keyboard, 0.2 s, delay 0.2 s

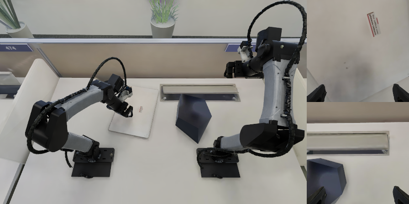R 363 526 458, 0 89 45, 100 0 -1, 93. L -158 751 391, 27 96 4, 83 -21 -51, 93. Camera 831, 0 86 52, 100 0 0

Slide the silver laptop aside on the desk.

L> a15 f2 s7 k1 q4
